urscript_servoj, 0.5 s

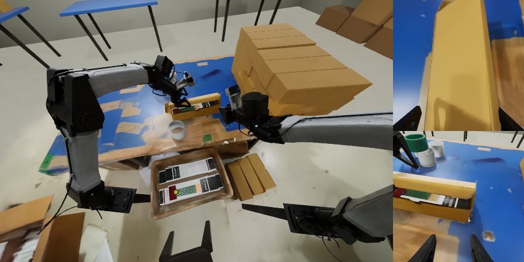R joints 42 109 59 25 11 5, 413 -70 129, 79 45 -43, 50 -87 0, 43. L joints -21 132 110 -40 31 44, 486 124 105, 21 -62 -76, -95 -30 -2, 89. Camera 31 17 528, 52 8 -85, 8 -100 -4
servoj([0.7338, 1.9075, 1.0291, 0.4317, 0.1951, 0.0852]) # right
rq_move(139) # right
servoj([-0.3636, 2.2961, 1.9246, -0.6909, 0.5328, 0.7627]) # left
rq_move(15) # left

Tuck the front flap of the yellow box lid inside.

rq_move(140) # right
servoj([-0.3526, 2.3138, 1.9225, -0.6995, 0.5289, 0.7675]) # left
rq_move(14) # left
